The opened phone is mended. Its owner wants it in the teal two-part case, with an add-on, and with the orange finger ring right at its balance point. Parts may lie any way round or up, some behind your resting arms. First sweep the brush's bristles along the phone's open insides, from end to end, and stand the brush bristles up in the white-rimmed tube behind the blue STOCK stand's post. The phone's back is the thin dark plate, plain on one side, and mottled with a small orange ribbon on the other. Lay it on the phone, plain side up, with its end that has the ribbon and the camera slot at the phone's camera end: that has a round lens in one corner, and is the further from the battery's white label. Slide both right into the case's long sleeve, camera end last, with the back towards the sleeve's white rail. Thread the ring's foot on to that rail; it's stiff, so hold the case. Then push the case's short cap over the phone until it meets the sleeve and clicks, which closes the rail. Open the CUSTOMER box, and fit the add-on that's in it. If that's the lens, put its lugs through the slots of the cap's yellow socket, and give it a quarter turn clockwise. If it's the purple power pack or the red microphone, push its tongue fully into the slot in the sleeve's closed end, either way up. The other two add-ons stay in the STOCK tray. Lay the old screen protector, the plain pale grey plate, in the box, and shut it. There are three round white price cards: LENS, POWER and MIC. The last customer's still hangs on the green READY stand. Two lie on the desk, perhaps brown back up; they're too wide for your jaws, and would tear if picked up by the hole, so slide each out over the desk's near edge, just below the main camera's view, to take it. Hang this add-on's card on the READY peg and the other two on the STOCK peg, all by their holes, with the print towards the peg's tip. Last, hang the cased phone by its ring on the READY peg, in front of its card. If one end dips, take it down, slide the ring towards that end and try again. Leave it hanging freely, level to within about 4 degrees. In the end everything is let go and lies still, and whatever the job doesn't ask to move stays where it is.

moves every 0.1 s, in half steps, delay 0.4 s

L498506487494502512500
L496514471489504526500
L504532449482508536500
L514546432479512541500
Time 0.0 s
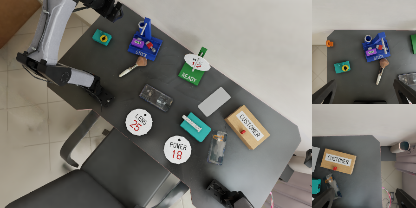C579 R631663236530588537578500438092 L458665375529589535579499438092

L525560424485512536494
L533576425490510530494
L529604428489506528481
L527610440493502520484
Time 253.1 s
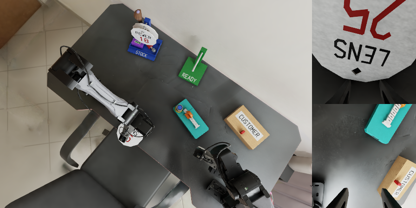C579 R560707237506595530538470587050 L475739277504600502413503550047

L480500493496500508500
L480498493496500508500
L500500500500500500500
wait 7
R486496505509498498500 L507494510
R476490511519496496500 L513490520502500503500
R461492502524496495500 L510474523502500506500
R452494496526498498500 L505458526503500508500
R437500490530500500500 L504434512502502503500
R425504487533502500500 L509414498499504498500
R394502482540502507500 L506428495496502495500
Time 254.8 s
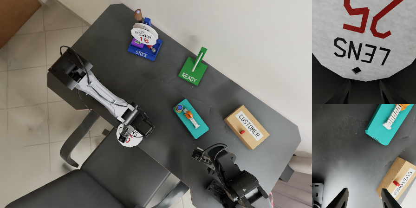C579 R557707237507594533533467588050 L476739278504600502413502549047

R373498481544504512500 L499452496496502495500
R354502480548504517500 L490474503
R346500481548504521500 L491480504
R339496486551504524500 L492480506
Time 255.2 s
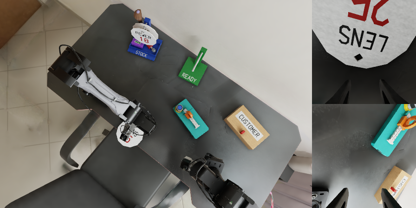C579 R545708231505589544523456587050 L478732278504600502413502549047

R332492489552502529500 L492480506
R332496494552500529500 L492476499481478502500
R335500497552498526500 L492472493464456502500
R336502501552494523500 L499460496450432503500
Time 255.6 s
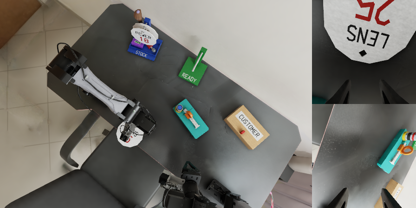C579 R523713224501580559514441579050 L478731278504600502413503549047

R334504502553492520500 L513452500444416502500
R336504508554490522500 L527444500438410501500
R336506511556488521500 L530438500436408501500
R351506525556490518500 L531434502434410502506
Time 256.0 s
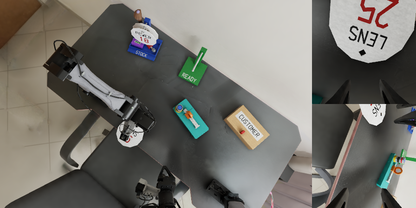C579 R499718221494566575512426566050 L476728279504600493407506535047

R359506536555492516500 L535428503431412502506
R386502538550494513500 L539424505428414504500
R405498537544496512500 L543420507425416504500
R433498538538496507500 L546414511422420503500
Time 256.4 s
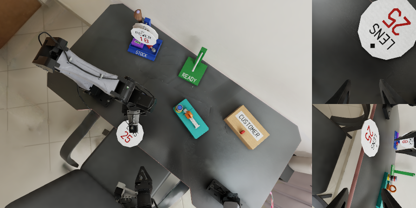C579 R476725222485548586512414550050 L479721283511595471401508486050

R451504537534498505500 L546408515420424500500
R462504533531498504500 L550402520417430500505
R472510529530498503500 L552398523414434499505
R472514526525494504500 L553394527412440496505
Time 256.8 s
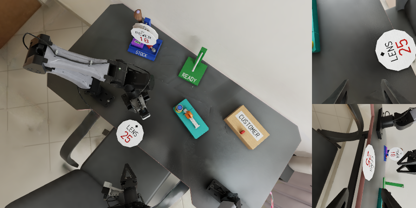C579 R463730225479534592509407536050 L483713288524585454415496447053

R466512525521490504500 L553390530411444495500
R466502528522492509500 L551384534410450493500
R463496531523490510500 L551380537410456490500
R467498530523490510500 L543390537412462493500
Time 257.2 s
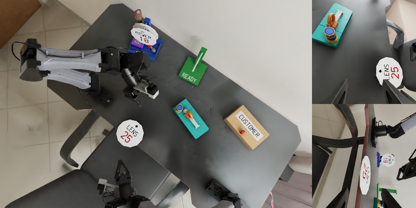C579 R457732230474522594507403524050 L489703294544568441444469423058

R468498531524490509500 L535398536415468494500
R474494529522490509500 L527418530429478496500
R478496527522490509500 L522432523442484499500
R486500525520490503500 L519444518454490499500
